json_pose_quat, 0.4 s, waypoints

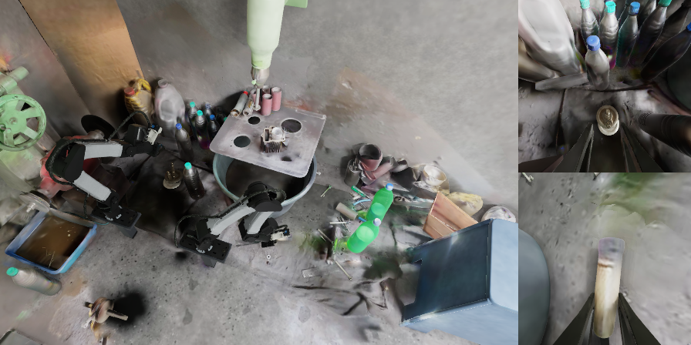R 210 -467 26, 44 -40 -80, -87 -41 -27, 31. L 361 183 288, 72 -8 -69, -15 -99 -4, 36. Camera -377 -610 1354, 56 21 -80, 34 -94 -1
{"right": {"position": [0.210, -0.467, 0.026], "rotation": [0.044, 0.779, -0.543, 0.310], "gripper": 0.031}, "left": {"position": [0.361, 0.183, 0.288], "rotation": [0.012, 0.916, -0.078, 0.393], "gripper": 0.036}}

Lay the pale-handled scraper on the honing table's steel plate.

{"right": {"position": [0.179, -0.518, 0.163], "rotation": [0.060, 0.773, -0.531, 0.343], "gripper": 0.000}, "left": {"rotation": [0.012, 0.916, -0.077, 0.393], "gripper": 0.037}}
